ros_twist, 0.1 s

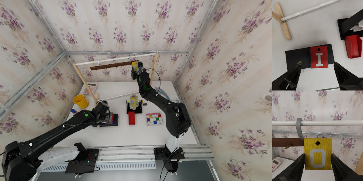R 530 -76 373, 96 22 15, 23 -97 0, 63. L 239 164 132, 48 -5 -88, -10 -99 0, 82. Camera -56 -60 791, 64 -2 -77, -2 -100 1

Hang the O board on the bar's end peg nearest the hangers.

right_twist: {linear: {x: 0.000, y: 0.000, z: 0.000}, angular: {x: 0.00, y: 0.00, z: 0.00}}
right_gripper: {position: 0.053}
left_twist: {linear: {x: 0.002, y: -0.002, z: 0.005}, angular: {x: 0.00, y: 0.00, z: 0.00}}
left_gripper: {position: 0.082}
